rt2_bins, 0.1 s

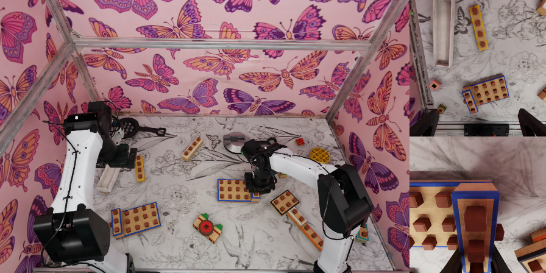R 301 -134 47, -1 0 -100, -2 -100 0, 31. L 300 343 227, 18 0 -98, -1 -100 0, 95. Camera -116 71 879, 64 -1 -77, 0 -100 1

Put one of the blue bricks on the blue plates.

0 128 128 128 128 128 128 210 128 128 128 128 128 128 0
